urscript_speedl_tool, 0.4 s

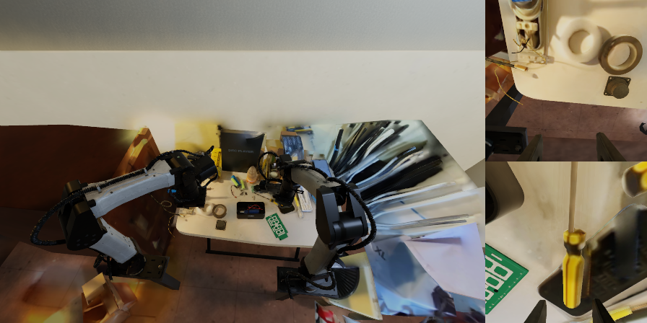R 193 786 397, 1 100 -1, 40 1 92, 37. L -161 690 330, 0 100 0, 100 0 1, 45. Camera 826, 2 79 62, 100 -2 0

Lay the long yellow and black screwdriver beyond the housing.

speedl(in_tool([0.000, 0.001, 0.029, -0.01, 0.01, 0.00]), a=5) # right
rq_move(153) # right
speedl(in_tool([0.000, 0.000, 0.000, 0.00, 0.00, 0.00]), a=5) # left
rq_move(131) # left
